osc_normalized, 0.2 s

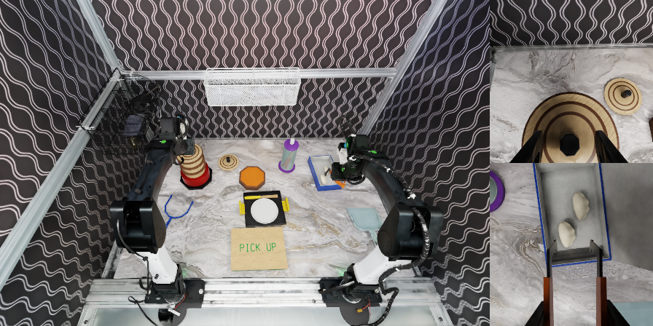R 389 -322 146, 40 -1 -92, -4 -100 -1, 45. L 491 297 228, 71 -1 -70, -1 -100 0, 45. Camera -124 53 879, 62 1 -78, 0 -100 -1

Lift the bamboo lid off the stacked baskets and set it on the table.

[0.000, 0.000, 0.000, 0.000, 0.000, 0.000, 0.04, -0.002, 0.000, -0.027, 0.000, 0.000, 0.000, 0.03]
